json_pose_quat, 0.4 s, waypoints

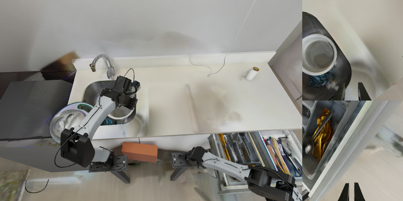R -211 -605 163, 43 -1 -90, -75 -56 -35, 9. L 290 80 366, 39 -29 -87, -58 -81 0, 20. Camera -196 -1 1122, 55 -3 -84, -5 -100 0
{"right": {"position": [-0.211, -0.605, 0.163], "rotation": [0.098, -0.860, 0.460, -0.199], "gripper": 0.009}, "left": {"position": [0.290, 0.080, 0.366], "rotation": [0.080, 0.921, -0.296, 0.240], "gripper": 0.020}}

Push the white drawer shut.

{"right": {"position": [-0.190, -0.589, 0.096], "rotation": [0.166, -0.779, 0.569, -0.205]}, "left": {"position": [0.289, 0.080, 0.365], "rotation": [0.079, 0.921, -0.296, 0.240], "gripper": 0.021}}
